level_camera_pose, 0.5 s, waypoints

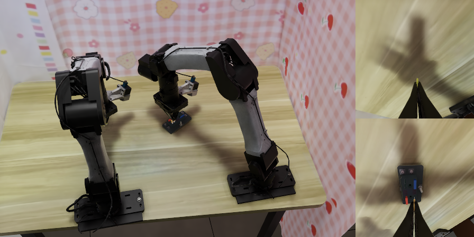R -15 935 755, 10 99 -10, 67 -14 -73, 3. L -243 923 729, 0 100 -1, 68 -1 -74, 3. Camera 980, 0 78 62, 100 0 0
R496734439510599490567486427003 L439731432500600499568499426003

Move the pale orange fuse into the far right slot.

R497737438512598488566483427000 L439731432500600499568499426000
